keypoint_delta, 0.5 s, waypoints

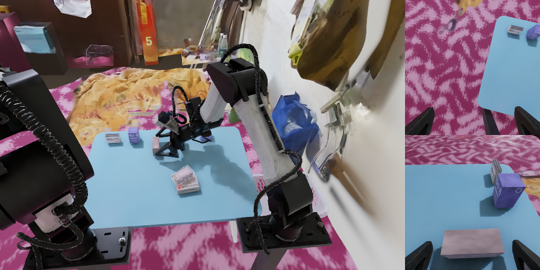R -134 618 634, -90 43 -11, -12 0 99, 92. L -396 378 417, -17 89 42, 94 1 35, 93. Camera 649, 3 67 74, 100 -4 0

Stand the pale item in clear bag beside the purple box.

R523397486478507551520484551 L562558591539526412529495560
